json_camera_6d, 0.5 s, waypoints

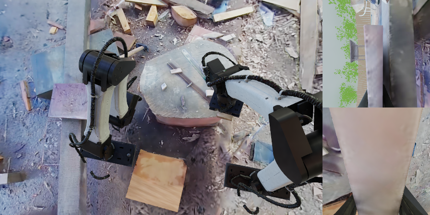R 246 9 726, 30 33 89, 88 28 -40, 56. L -293 -26 811, -88 -37 30, 22 23 95, 12. Camera 991, -10 -21 -97
{"right": {"position": [0.246, 0.009, 0.726], "rotation": [0.378, -0.903, 0.207, 0.876, 0.276, -0.396], "gripper": 0.056}, "left": {"position": [-0.293, -0.026, 0.811], "rotation": [0.416, -0.901, 0.122, 0.223, 0.231, 0.947], "gripper": 0.012}}

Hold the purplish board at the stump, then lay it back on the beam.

{"right": {"position": [0.251, 0.014, 0.722], "rotation": [0.378, -0.899, 0.220, 0.870, 0.264, -0.416], "gripper": 0.015}, "left": {"position": [-0.288, -0.039, 0.762], "rotation": [0.448, -0.885, 0.128, 0.174, 0.227, 0.958], "gripper": 0.000}}
